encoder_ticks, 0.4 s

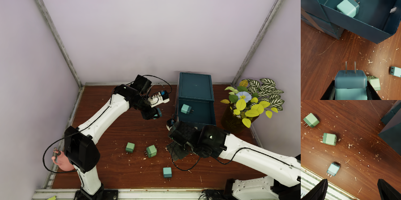R joints 62 75 73 -67 17 25, 178 -71 216, 42 17 -89, 54 -84 9, 78. L joints -33 102 101 -60 21 33, 334 27 230, 17 -55 -82, -94 -33 3, 40. Camera -122 48 893, 63 1 -78, 1 -100 0
2748,2899,2880,1282,2244,2331,78,1669,3213,3194,1369,2292,2427,40

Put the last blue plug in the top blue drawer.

2857,2924,2801,1306,2303,2596,79,1608,3248,3305,1371,2276,2253,25
